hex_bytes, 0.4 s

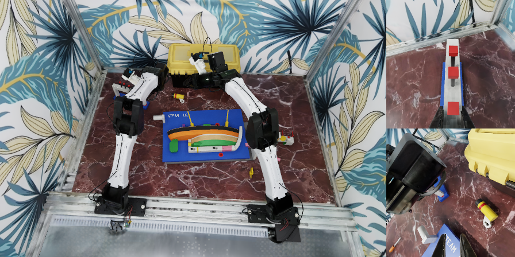R -23 803 695, -80 53 28, 58 56 59, 15. L -290 889 716, -79 56 26, 34 5 94, 18. Camera 979, 1 87 50, 100 -1 0

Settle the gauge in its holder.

800800800800800800D9681382E81C8098027F5FF4
